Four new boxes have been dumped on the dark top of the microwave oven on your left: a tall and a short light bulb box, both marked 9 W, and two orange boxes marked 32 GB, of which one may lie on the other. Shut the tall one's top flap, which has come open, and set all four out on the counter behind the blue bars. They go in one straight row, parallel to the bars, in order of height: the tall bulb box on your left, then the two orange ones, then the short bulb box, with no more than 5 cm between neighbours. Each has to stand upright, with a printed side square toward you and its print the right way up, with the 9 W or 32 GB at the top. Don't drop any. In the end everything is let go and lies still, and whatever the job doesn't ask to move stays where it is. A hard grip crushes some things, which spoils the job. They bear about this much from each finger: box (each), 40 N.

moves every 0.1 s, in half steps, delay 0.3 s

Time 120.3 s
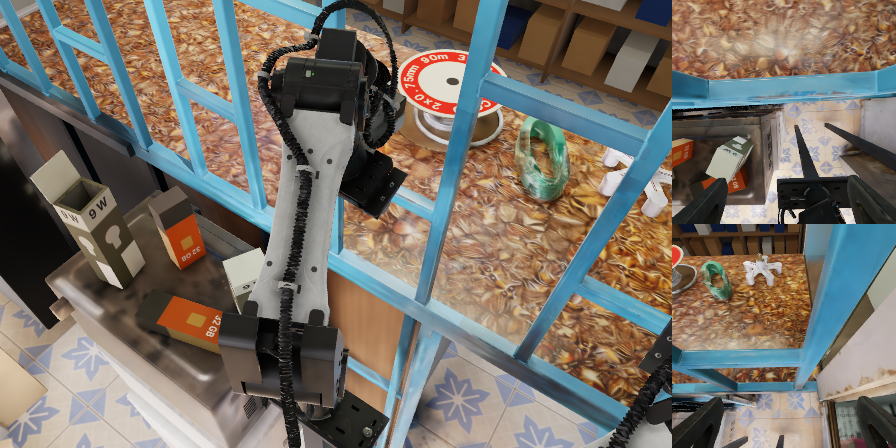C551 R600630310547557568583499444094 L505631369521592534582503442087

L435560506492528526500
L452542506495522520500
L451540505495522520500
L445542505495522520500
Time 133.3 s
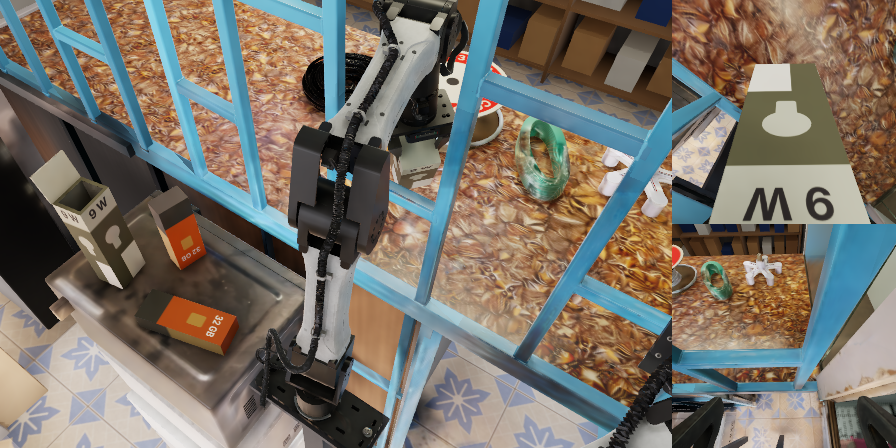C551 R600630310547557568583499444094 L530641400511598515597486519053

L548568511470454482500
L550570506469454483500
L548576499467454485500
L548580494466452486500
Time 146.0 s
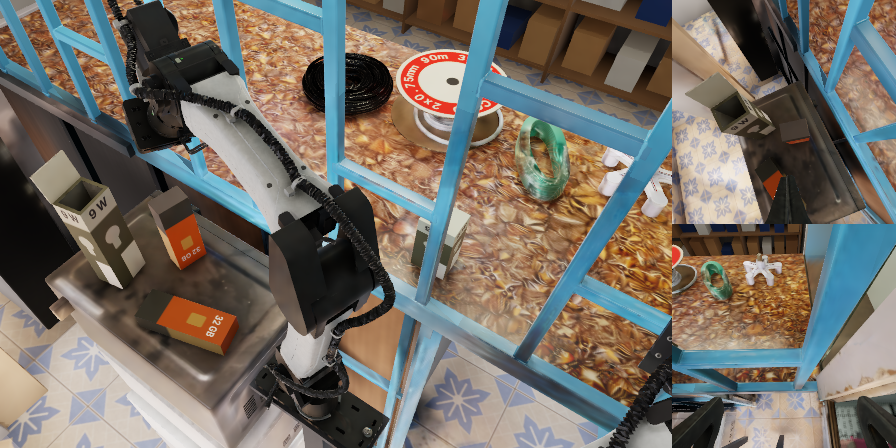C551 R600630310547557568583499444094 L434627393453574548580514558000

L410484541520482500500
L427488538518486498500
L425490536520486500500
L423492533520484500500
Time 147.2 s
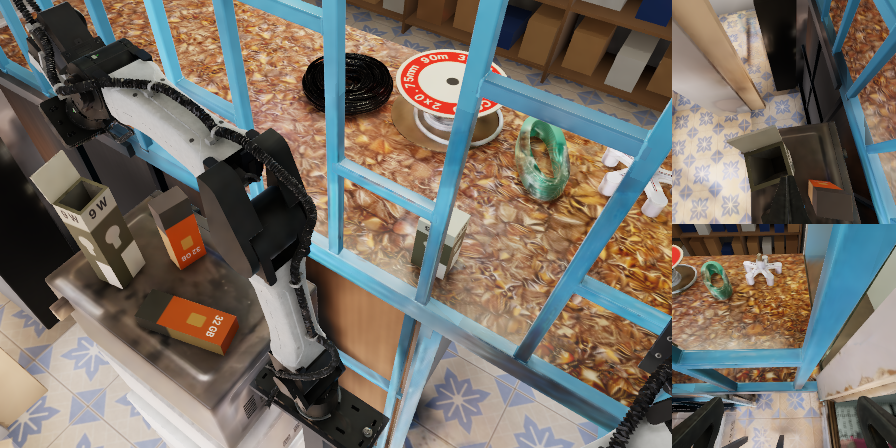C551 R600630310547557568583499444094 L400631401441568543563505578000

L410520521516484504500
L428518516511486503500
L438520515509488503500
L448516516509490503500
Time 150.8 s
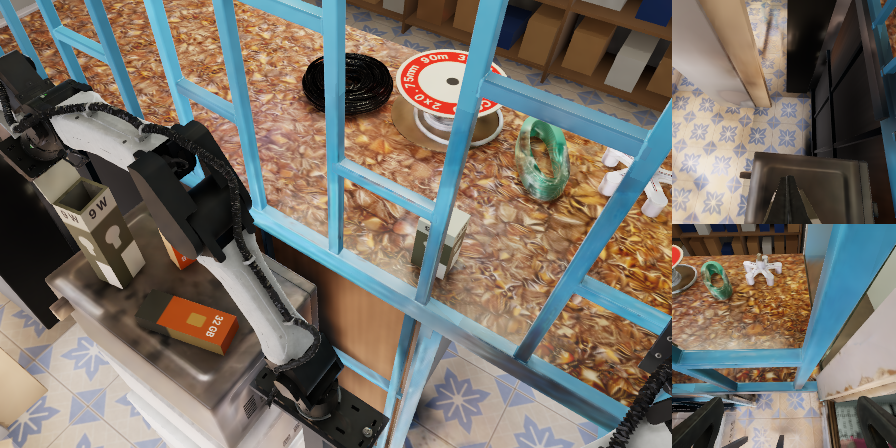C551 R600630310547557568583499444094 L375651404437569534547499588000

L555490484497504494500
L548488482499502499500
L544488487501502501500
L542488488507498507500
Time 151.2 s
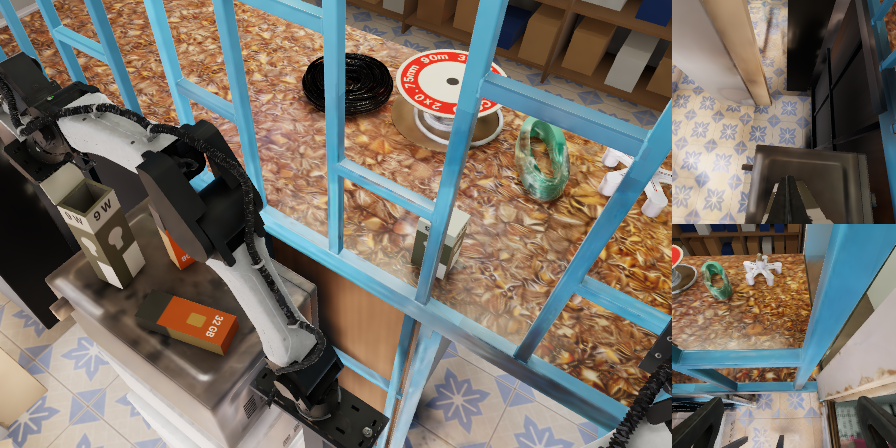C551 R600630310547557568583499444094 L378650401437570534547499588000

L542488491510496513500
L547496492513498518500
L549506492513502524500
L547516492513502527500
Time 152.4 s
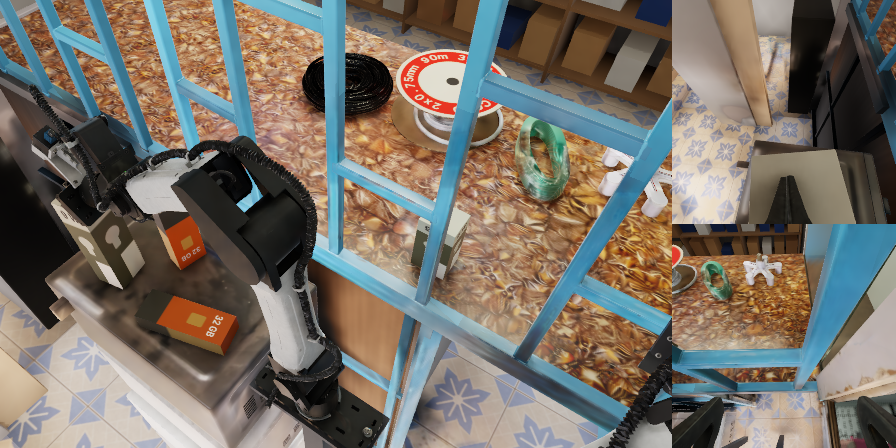C551 R600630310547557568583499444094 L391661394425553539544497590000

L521490504503506511500
L523496503499506507500
L523502503497506506500
L524508501494506503500
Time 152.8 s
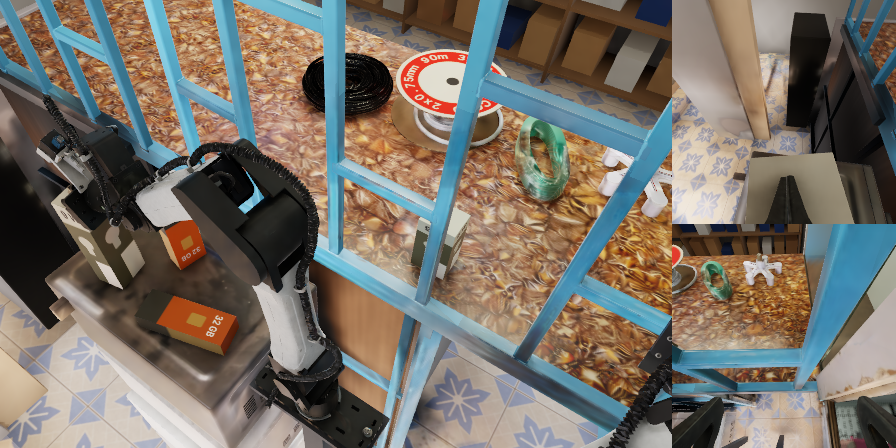C551 R600630310547557568583499444094 L392662394420543542544496589000

L525514503494506500500
L525516503494506500500
L525516503494506500500
L524514501493506499500
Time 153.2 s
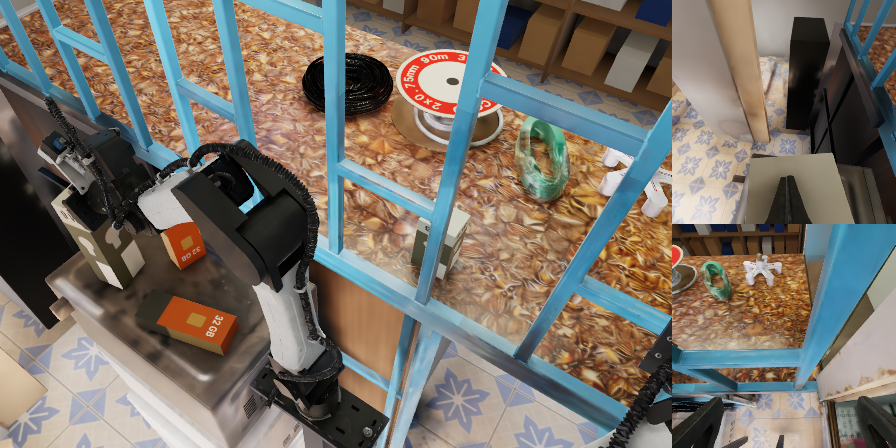C551 R600630310547557568583499444094 L392662394420542542545495589000

L524514501493506499500
L524514501493506499500
L524514501493506499500
L524516501493506499500
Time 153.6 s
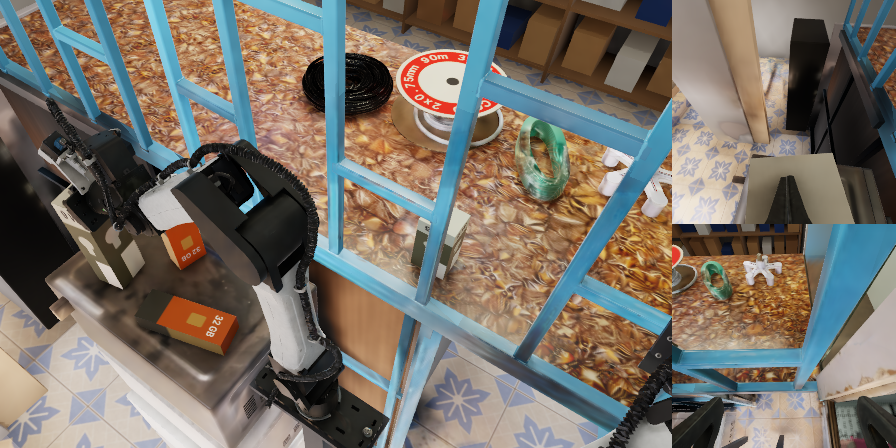C551 R600630310547557568583499444094 L392662394419541542545495589000

L521514501493506496500
L516516501494504494500
L508516500496502493500
L507518498497502494500
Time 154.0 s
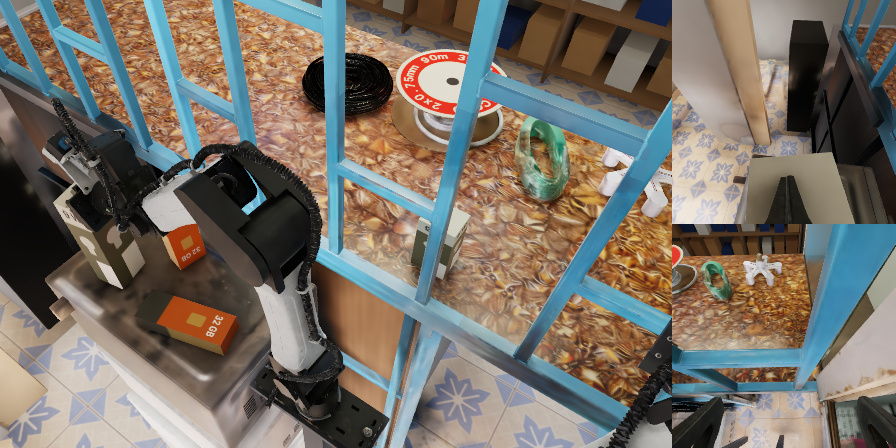C551 R600630310547557568583499444094 L393661394419540543546497589000

L507516498497502494500
L507516498497500494500
L504516499497500494500
L504516499497500494500
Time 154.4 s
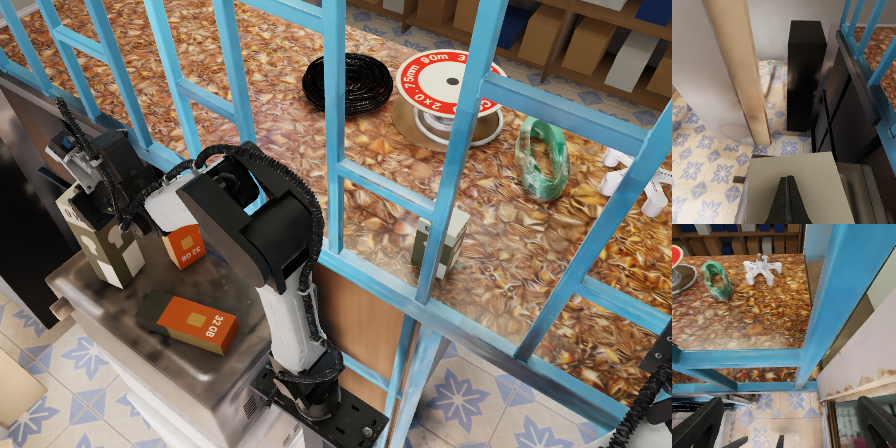C551 R600630310547557568583499444094 L394661394419540543546498589000

L504516499497500494500
L504514499497500494500
L503514497
L503510497
L497494497499500499500
L490474496
L489448497504500510500
L487422499510500518500
L490402499516500527500
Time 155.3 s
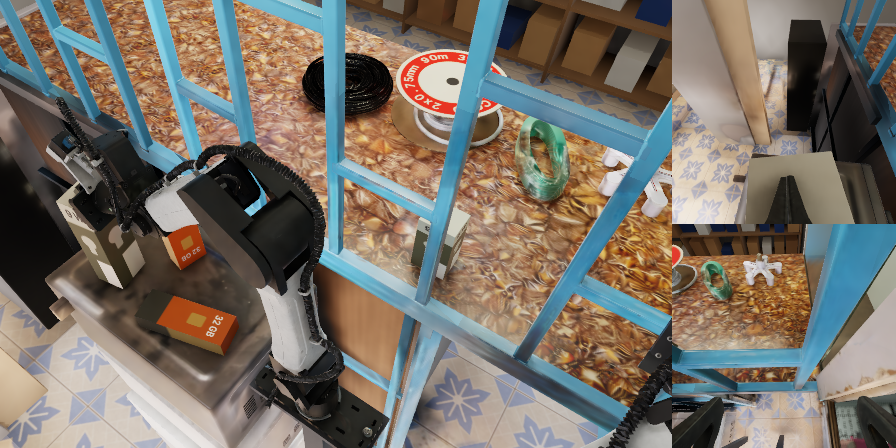C551 R600630310547557568583499444094 L394661394419541543546498589000

L490378499522500535500
L487380502522500535500
L483388503520500534500
L480400506520500531500
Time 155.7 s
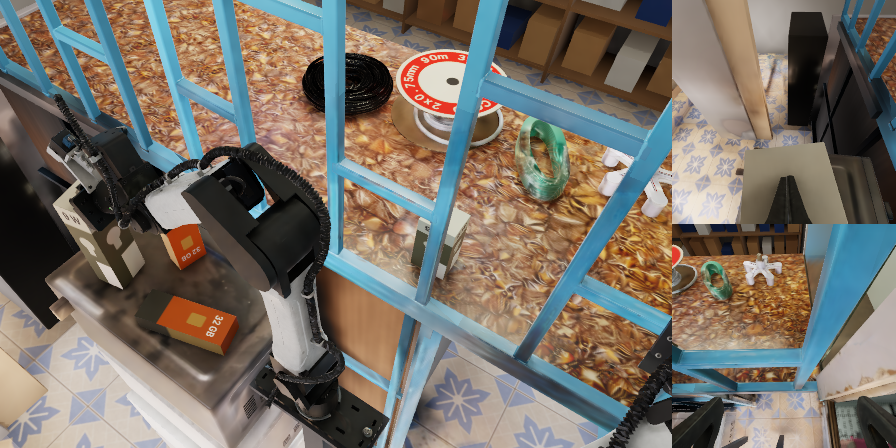C551 R600630310547557568583499444094 L395661393420543542547499589000

L479408507519500529500
L479408507519498529500
L479408507519498529500
L479408507520498528500
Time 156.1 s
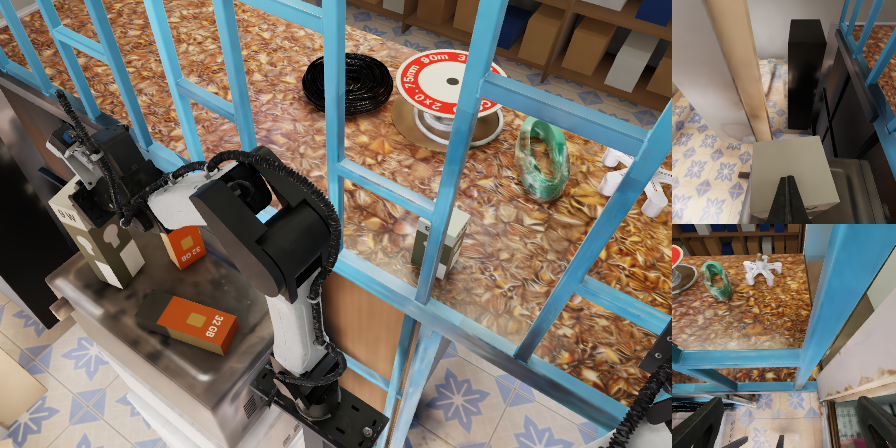C551 R600630310547557568583499444094 L396658393420541543547499588000

L480414509519500527500
L483426509517500522500
L485442507514500520500
L487456507511500514500
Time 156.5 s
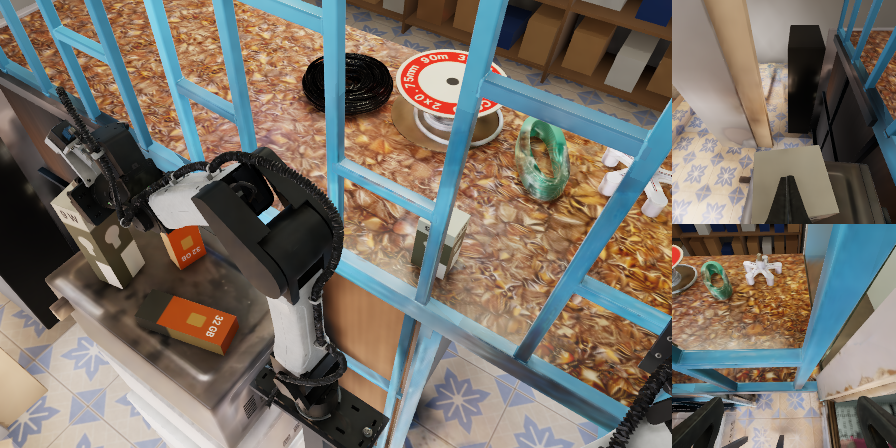C551 R600630310547557568583499444094 L396656393419539544547500588000

L492468506509500511500
L494480503506500506500
L499494501
hold
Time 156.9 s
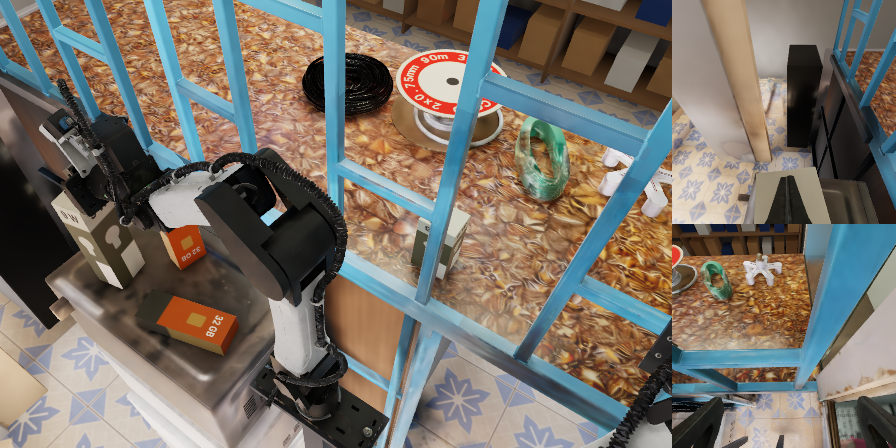C551 R600630310547557568583499444094 L394649394416529546548499588000

L500506500
L500506500
L500506500
L500506500
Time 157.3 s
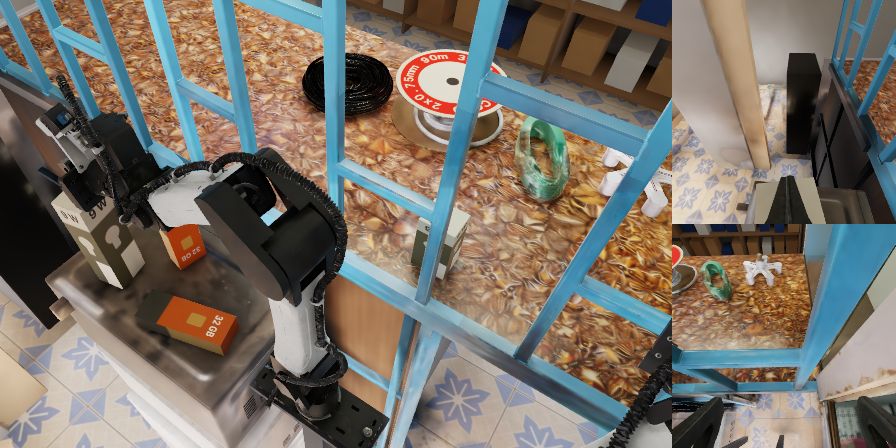C551 R600630310547557568583499444094 L394646394415526546548498588000

L500504500
L500504500
L500504500
L500506500
L501506499
L501506499
L521516481497490494540
L539526463496482490540
L559538457497482489540
L569556461497486489540
L562566468494488489540
L542560474494490489529
L522552483496490493513
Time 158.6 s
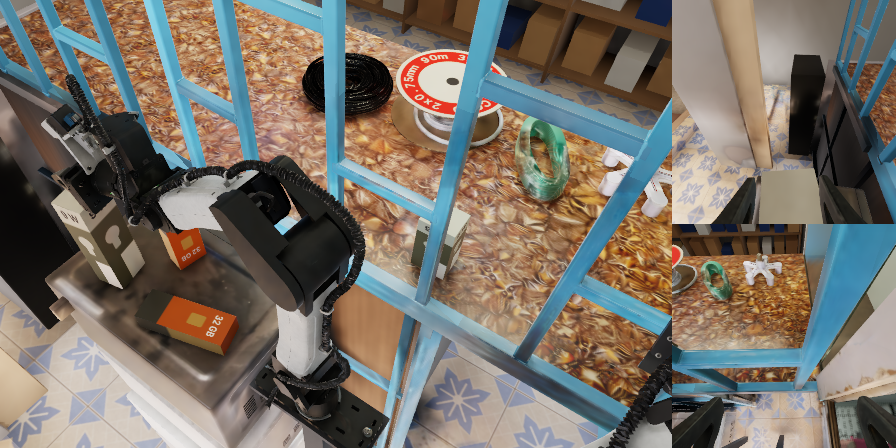C551 R600630310547557568583499444094 L399645391414525543544497590055

L513548487497492494505
L510552490496494493500
L508552494497494494500
L507550496496494496500
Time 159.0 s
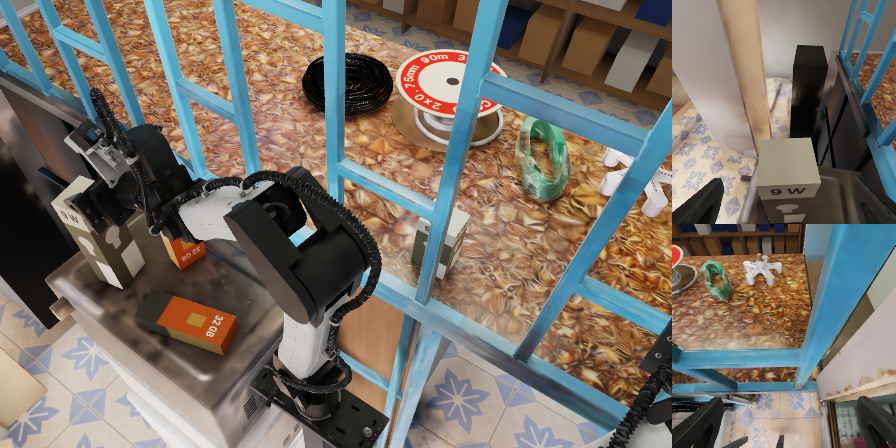C551 R600630310547557568583499444094 L405651389414529541542497591093

L506556497494496494500
L504560496493496493500
L504560496494496492500
L506558494494496492500
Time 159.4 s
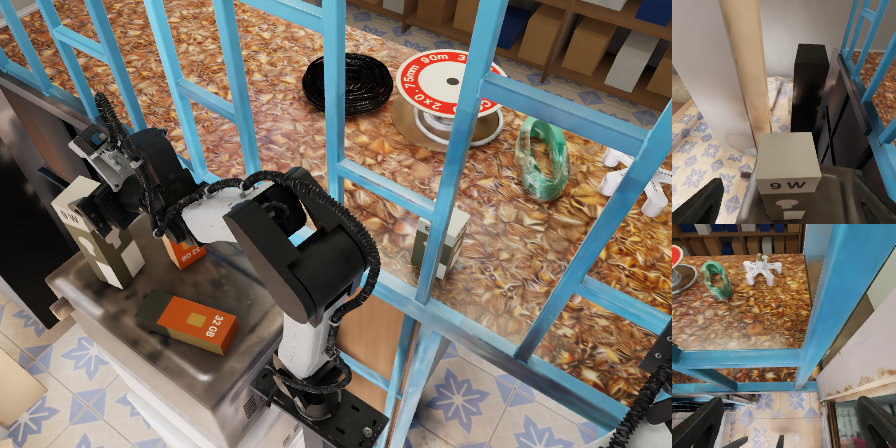C551 R600630310547557568583499444094 L405653389413529540541497591093

L506552494494496494500
L506548494494496494500
L506544494494496494500
L506544494494496494500
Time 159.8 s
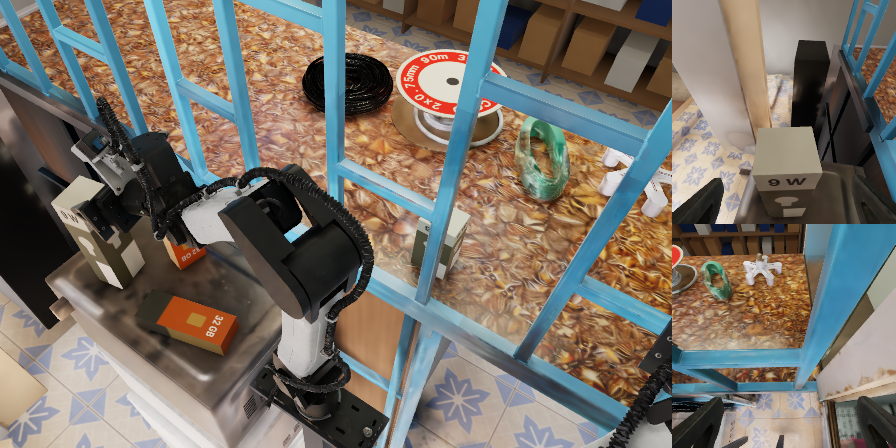C551 R600630310547557568583499444094 L405655390414531540541497591093

L506542494494496494500
L506542494494496494500
L506538494496496496500
L504522496
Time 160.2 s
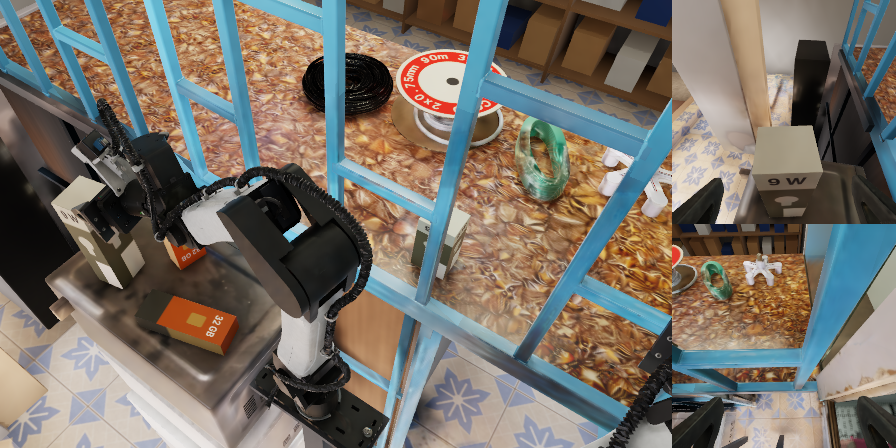C551 R600630310547557568583499444094 L405656390414531540541497591093

L500506497
L500496500
hold
hold
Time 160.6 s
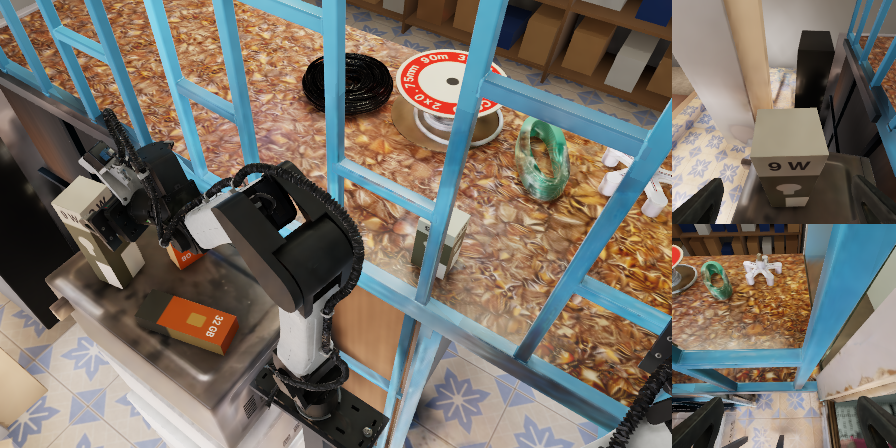C551 R600630310547557568583499444094 L406661389414534538539498592093

hold
hold
L485502510503502503500
L469504520506502506500
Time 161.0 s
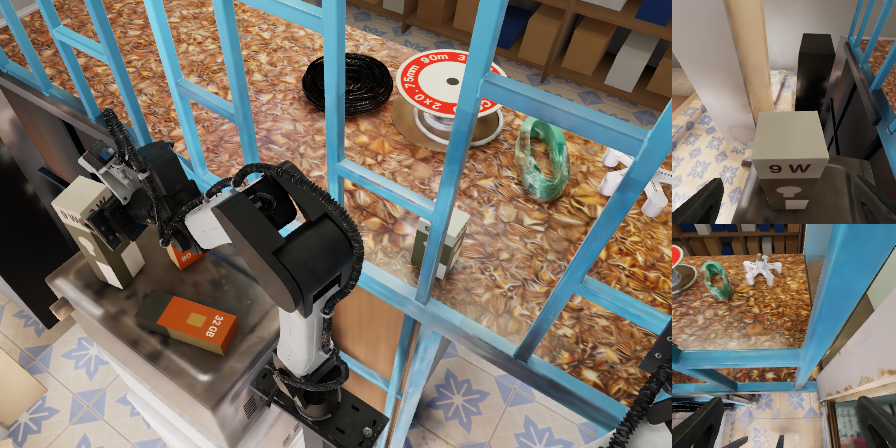C551 R600630310547557568583499444094 L406661389413533537539498592093

L452518526504500504500
L442520530504500504500
L441506532506500506500
L441496526507500507500
L454490519506500506500
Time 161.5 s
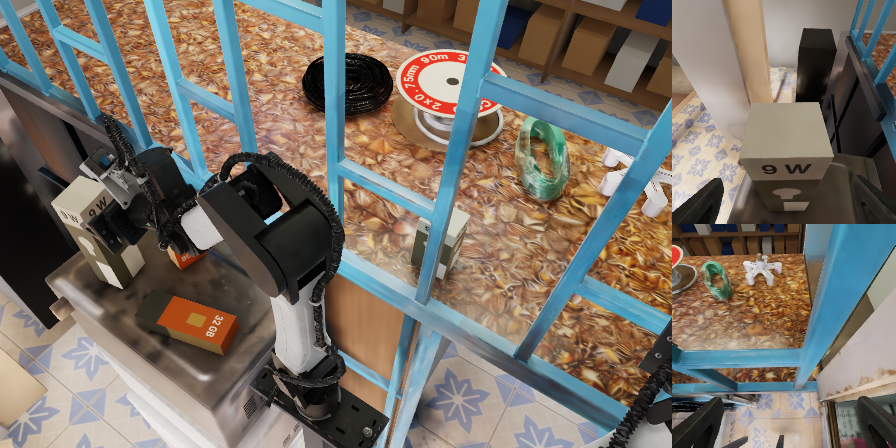C551 R600630310547557568583499444094 L404666391414534537539499592093

L463488515504502504500
L473486510
L476484510
L479482507504502504495
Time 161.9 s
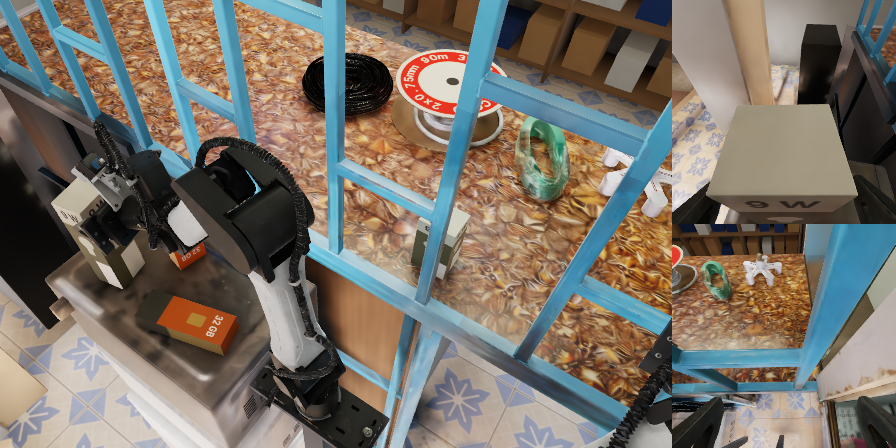C551 R600630310547557568583499444094 L398672394413535535537499593093

L480480509504502504495
L482478507504502504491
L482478507504504504491
L482478507504504504491
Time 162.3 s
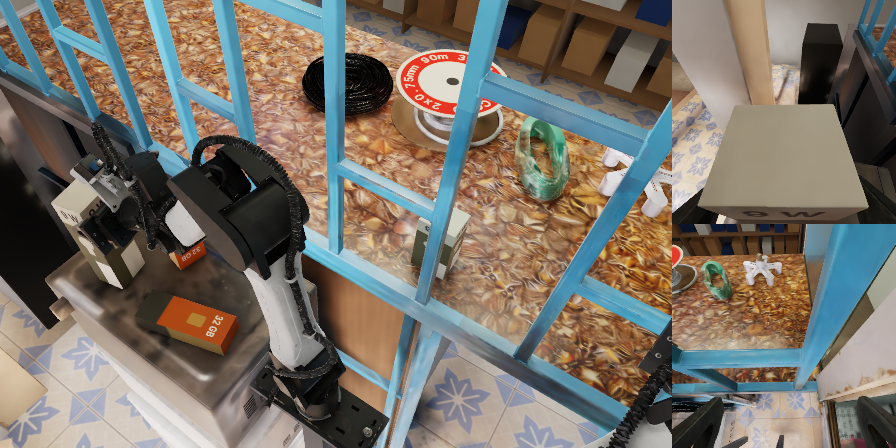C551 R600630310547557568583499444094 L397673394413535535537499593090

L486482506503502503491
L493492504501502501491
L499500504499502499491
L501504501499502499491
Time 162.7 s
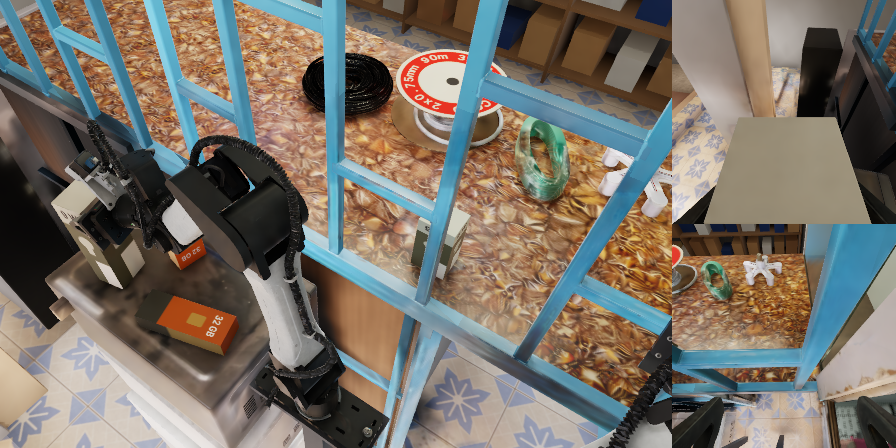C551 R600630310547557568583499444094 L395671395413533535537498593078

L500504500499502499491
L500502500499500499491
L500502500497500500495
L501504501497500500495
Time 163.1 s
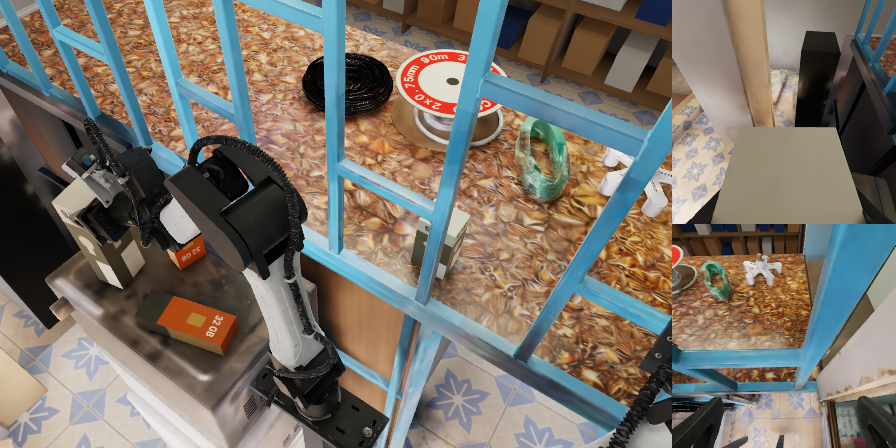C551 R600630310547557568583499444094 L394670395413533536537497593069

L511492503490508493495
L523482503483514486506
L545462488481530485500
L570444468481542488500
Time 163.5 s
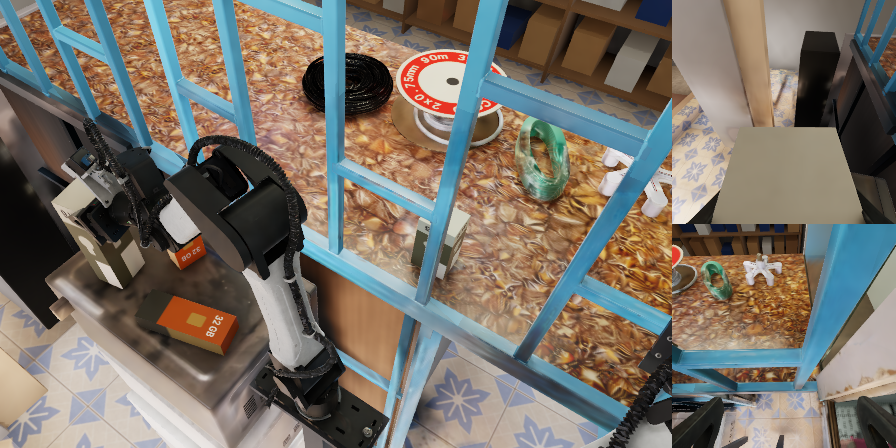C551 R600630310547557568583499444094 L394670395413533536537497593068

L581438451487548493500
L590450445489548494500
L590478454489546492500
L597496461489546492500
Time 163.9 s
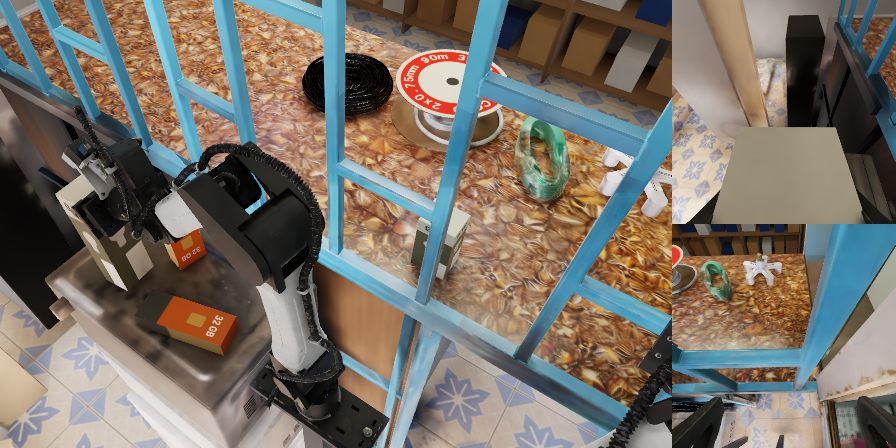C551 R600630310547557568583499444094 L397666395420541543548501588068

L603500461491546492500
L601496462494544494500
L604488470497544497500
L610486482500546497500
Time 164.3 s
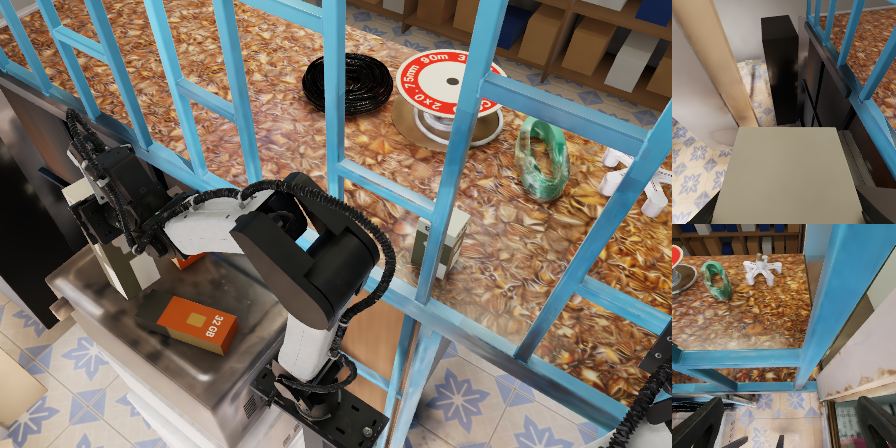C551 R600630310547557568583499444094 L408656385431543558565503576068

L599494490500540497500
L600498503501542496500
L605500516504544496500
L589504514503538494500
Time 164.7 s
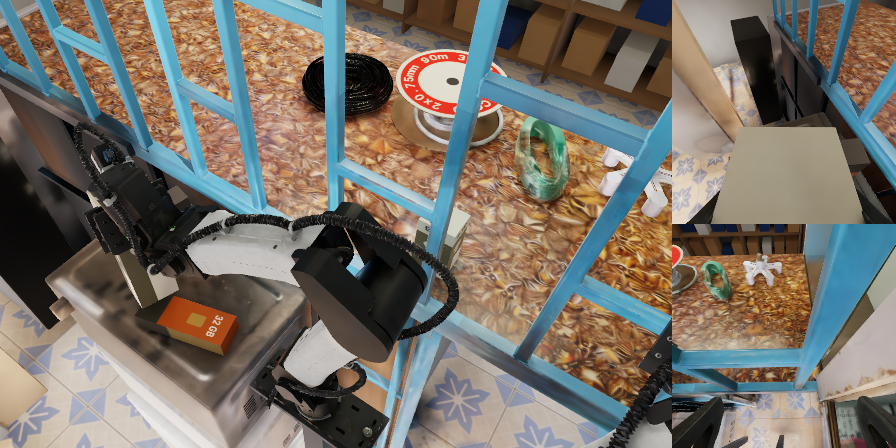C551 R600630310547557568583499444094 L418653379441544568577503564068

L592500523504540496500
L597498530506542497500
L588498530504538499500
L597494536506542497500
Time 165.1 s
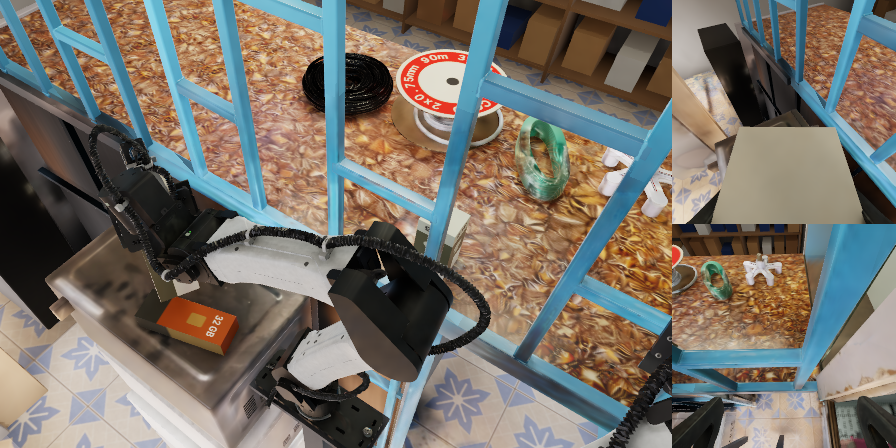C551 R600630310547557568583499444094 L429650380456542579588502548068

L598494537506544497500
L589496531506540497500
L588490533507540498500
L581488532506536500500
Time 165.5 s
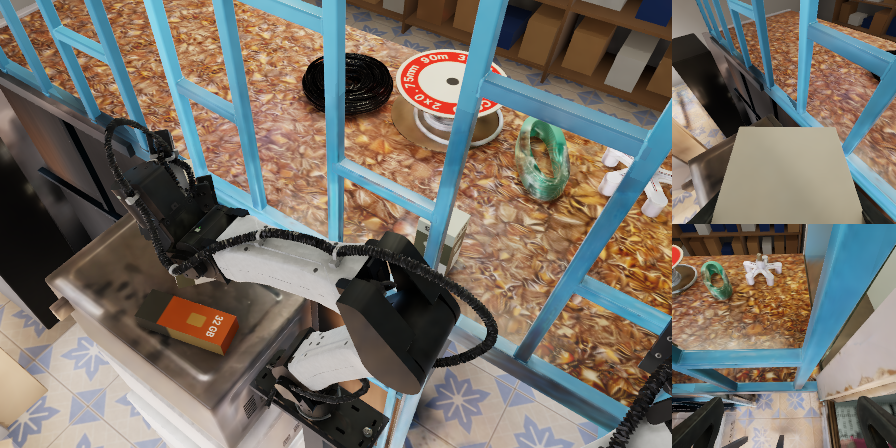C551 R600630310547557568583499444094 L438649385470541586595501532068

L578486532506534500500
L560488519506526500500
L550488515506522500500
L544488515506520500500
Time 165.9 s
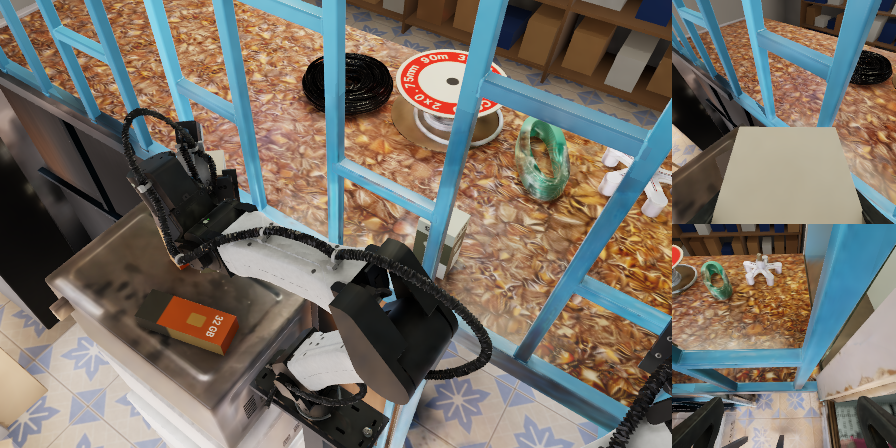C551 R600630310547557568583499444094 L448648390486539591599500515068

L547488518504522499500
L543488516504520499500
L538488515503518500500
L536484512504516501500
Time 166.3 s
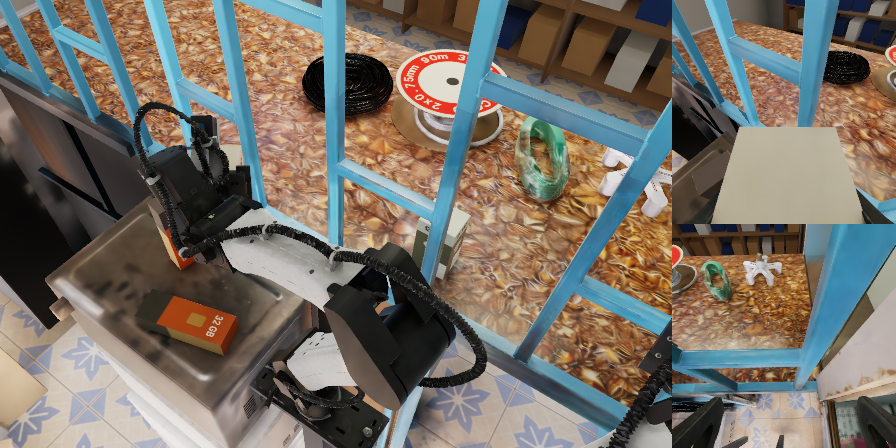C551 R600630310547557568583499444094 L452648393493538592600499508068

L536482512504516501500
L533484512506516500500
L531484511504514499500
L526486508503512500500
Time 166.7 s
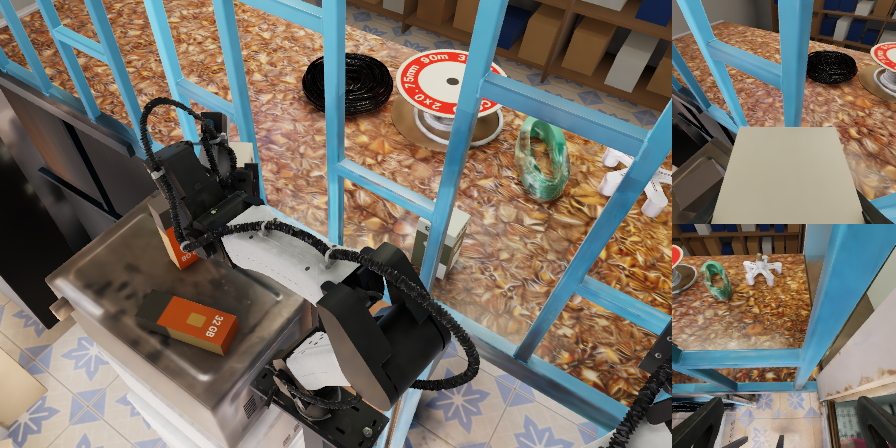C551 R600630310547557568583499444094 L456648395499538592600499501068

L521482504504510501500
L520484503504508501500
L518488501503508500500
L518488501503508500500
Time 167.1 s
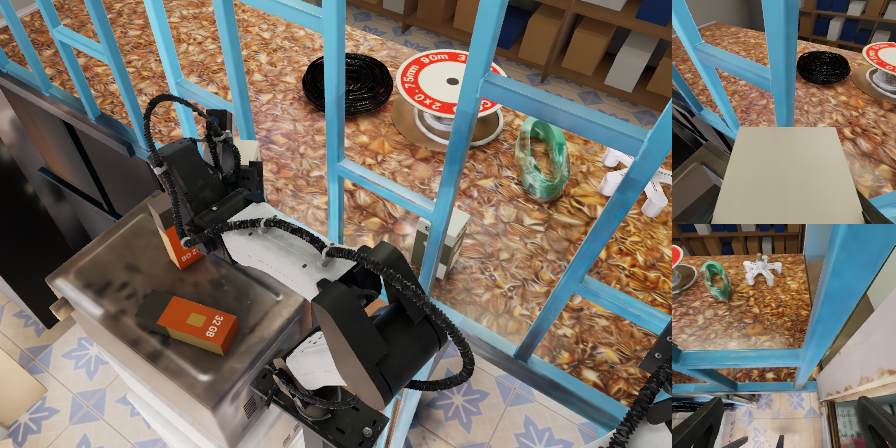C551 R600630310547557568583499444094 L458648396503538592600499497068

L518488501503508500500
L517488500503506500500
L513490498
L507492498
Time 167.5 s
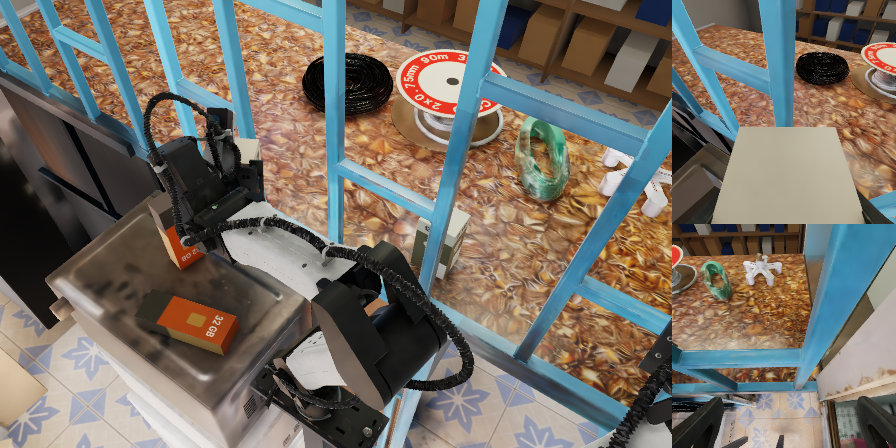C551 R600630310547557568583499444094 L458648397504538592600499496068

L504492499
L501492499
L501496499
hold
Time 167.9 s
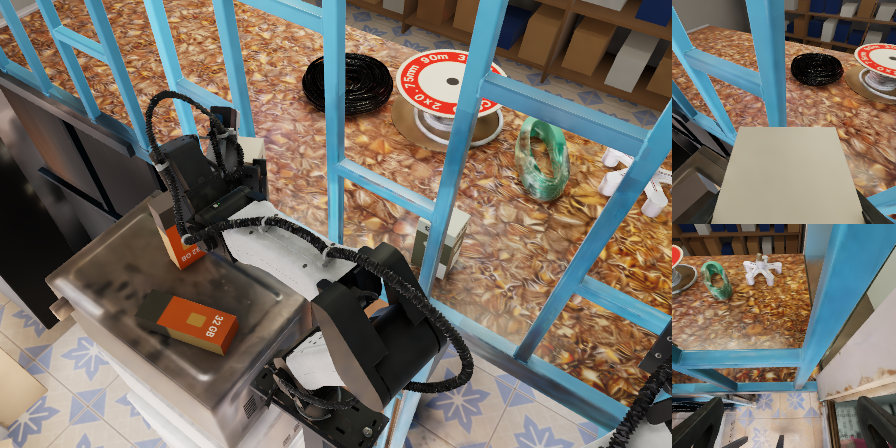C551 R600630310547557568583499444094 L460647397506537592600498494068

hold
hold
hold
L523496511504514499500
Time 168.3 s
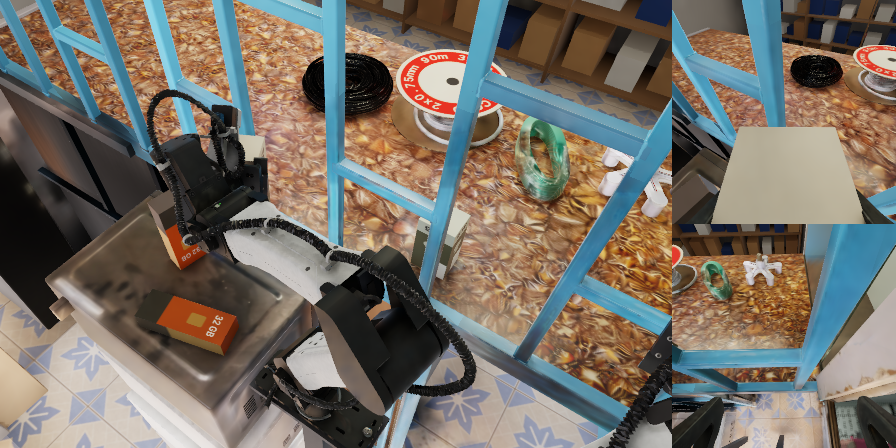C551 R600630310547557568583499444094 L460646397506537593600499493068

L547488523508530500500
L566482542511542500500
L570480554513550501500
L560482567513546504500
L553484574513542504500
L535486562513530507500
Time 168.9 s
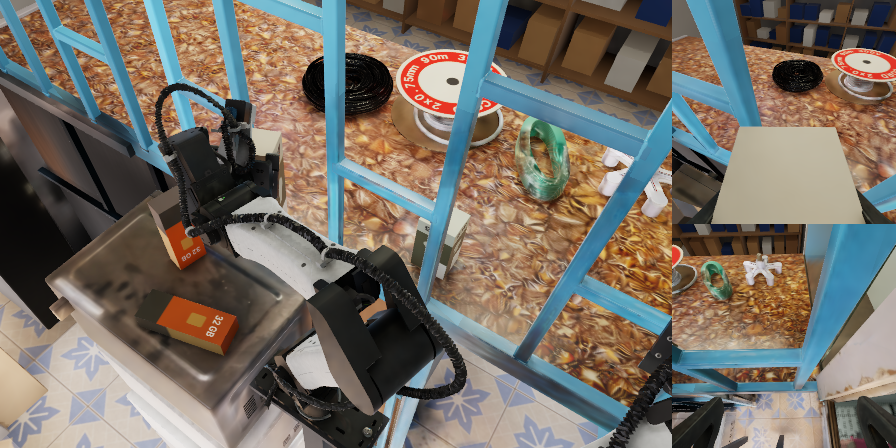C551 R600630310547557568583499444094 L467645400520534592598498479068

L532494565510524507500
L533500569507518507500
L538504576506518506500
L541516573503514506500
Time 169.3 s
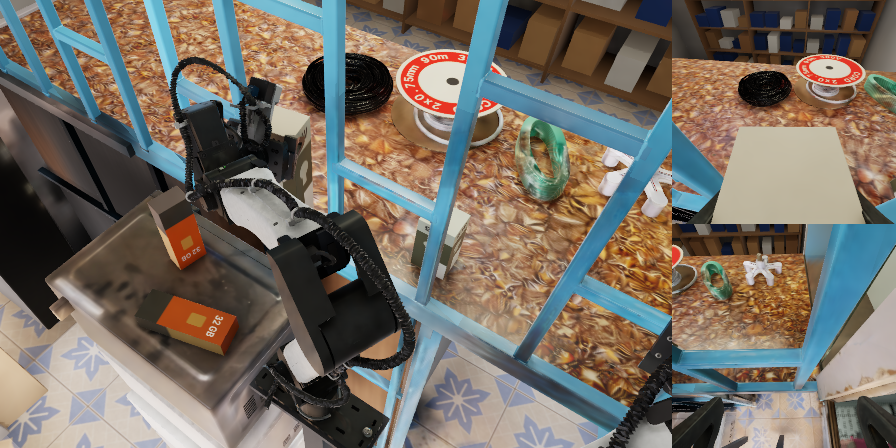C551 R600630310547557568583499444094 L475644409538532587592498460068

L532522565501508504500
L528524558501504504500
L510518544
L500524534500496503500
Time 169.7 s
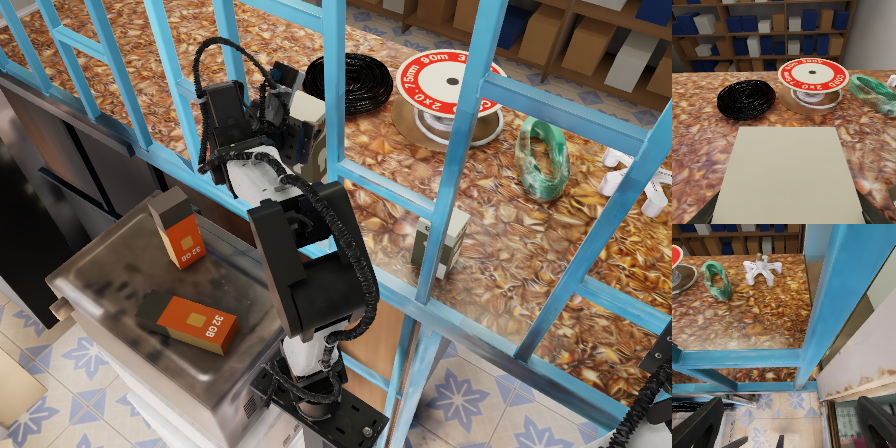C551 R600630310547557568583499444094 L484644420550531581585500447068

L495526528501494501500
L495534526
L496536524500494503500
L493540516499494501500
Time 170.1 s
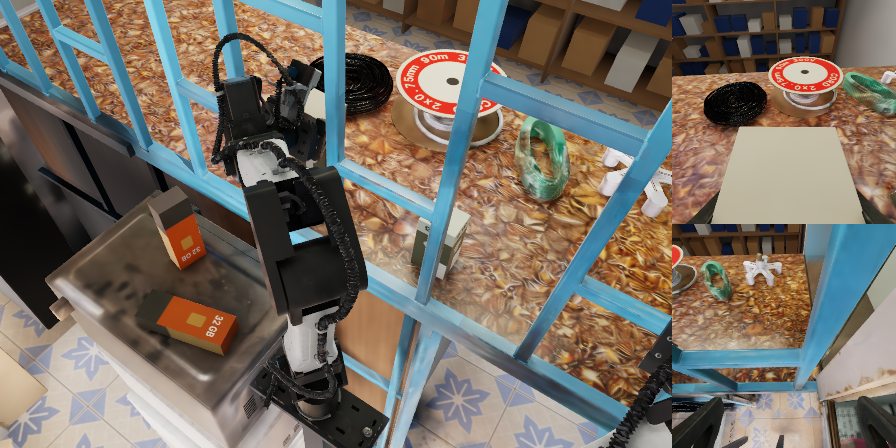C551 R600630310547557568583499444094 L489647424554532578582501443068

L492548511494494500500
L490552507493494499500
L490558504490494499500
L492558503490494499500
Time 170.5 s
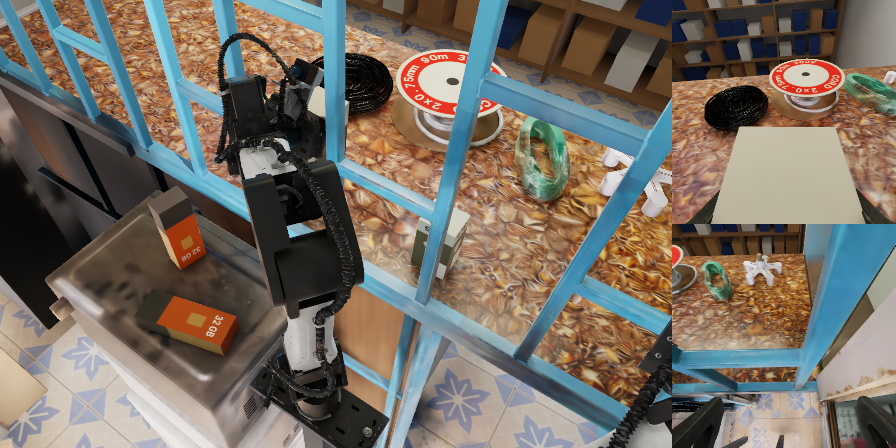C551 R600630310547557568583499444094 L490647427554530579582503443068

L492550503491494497500
L492544503493494499500
L492540503493494499500
L492540503493494499500
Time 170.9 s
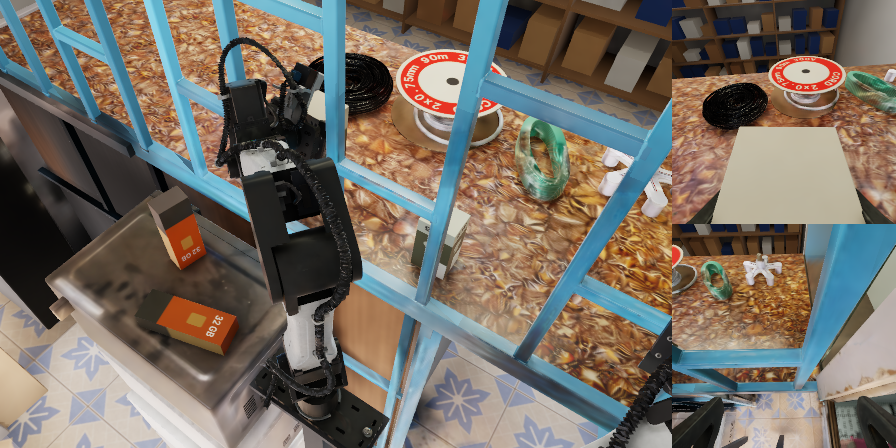C551 R600630310547557568583499444094 L490650427554531578582502443068

L492540503493494499500
L492540503493494499500
L492534503493494499500
L492520503496494499500
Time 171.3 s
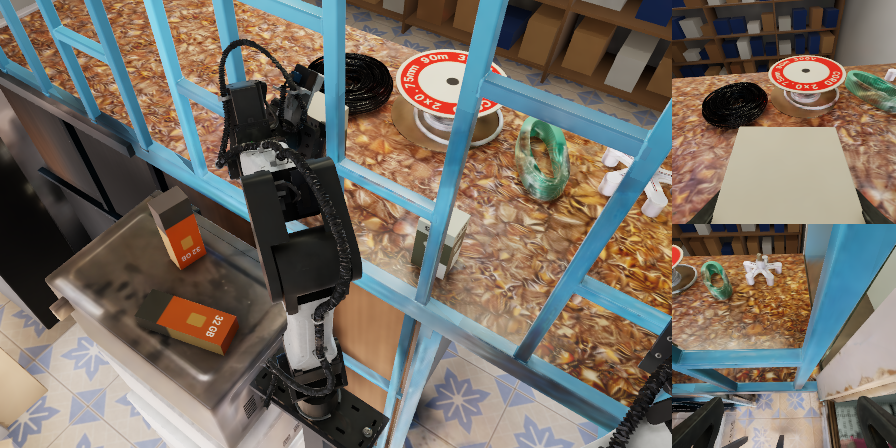C551 R600630310547557568583499444094 L490650427554531578582502443068

L494504503
L496498501
hold
hold
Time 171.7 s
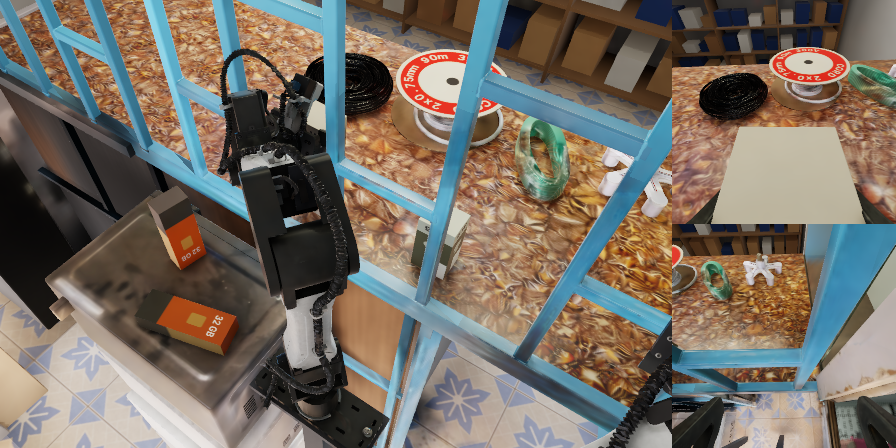C551 R600630310547557568583499444094 L489655427553533578583500444068

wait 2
L499506501497502500500
L499512504
L500514506496502499500
L500512506
L500512506496502499520
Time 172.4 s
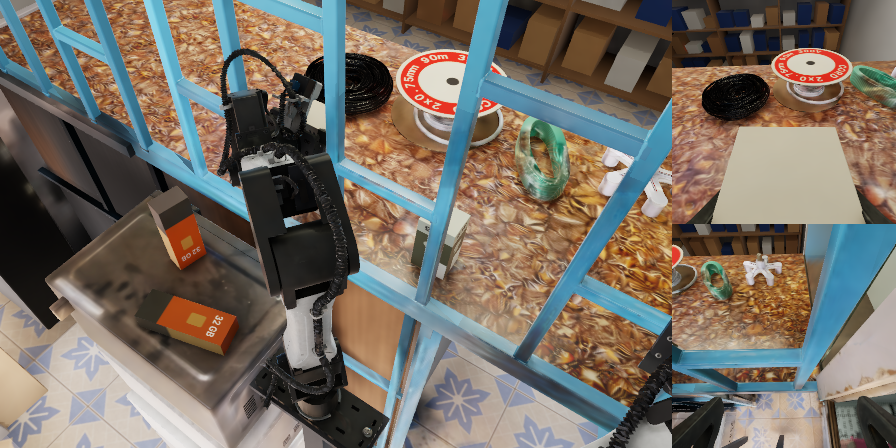C551 R600630310547557568583499444094 L489655427552533579584500445068

L499512504496502499520
L500508503497502500513
hold
hold
